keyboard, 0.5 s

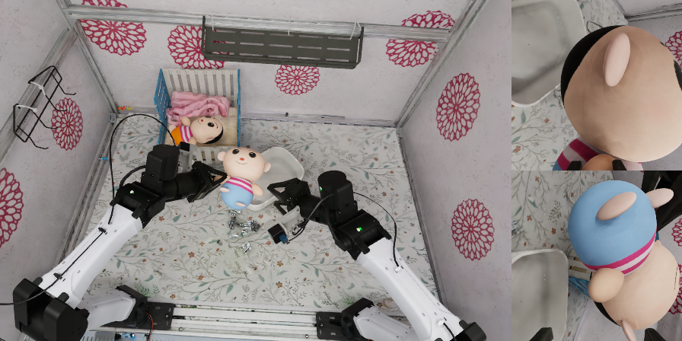R 64 704 353, -73 48 49, -34 -88 34, 56. L -77 712 412, 74 50 45, 52 -85 10, 19. Camera 975, 2 85 52, 100 -2 0

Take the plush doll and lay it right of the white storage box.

R> a23 f10 w13 q2 j3 x1 L> r1 x19
